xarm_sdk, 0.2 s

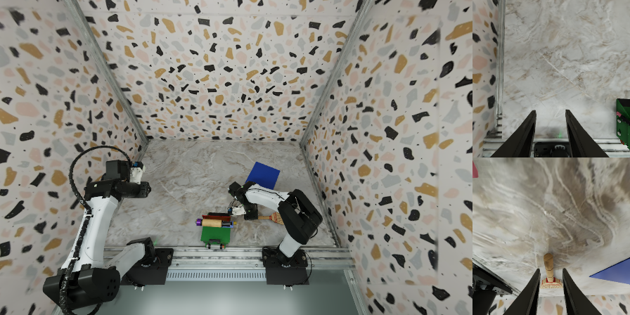R 186 -170 34, 0 -26 -97, 100 -1 0, 32. L 233 334 198, 48 0 -87, 1 -100 1, 43. Camera -133 -52 872, 64 -3 -76, 0 -100 4
right.set_servo_cartesian([185.7, -170.2, 34.4, 179.9, 14.8, 89.2])
right.set_gripper_position(293)
left.set_servo_cartesian([233.2, 334.0, 198.0, 179.4, -29.0, 0.8])
left.set_gripper_position(395)

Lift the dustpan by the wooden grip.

right.set_servo_cartesian([184.4, -163.4, 63.2, 179.3, 14.1, 89.8])
right.set_gripper_position(329)
left.set_servo_cartesian([233.2, 333.9, 198.0, 179.3, -29.0, 0.7])
left.set_gripper_position(397)
